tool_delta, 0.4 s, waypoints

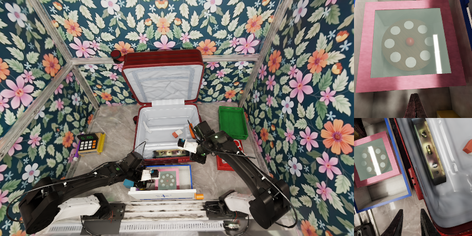R 65 724 345, -40 91 13, 29 -1 96, 25. L -149 842 259, 61 80 -1, -2 -1 -100, 0. Camera 897, -1 77 64, 100 2 0

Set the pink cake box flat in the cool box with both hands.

R534619496477473563509 L527496529504499496500
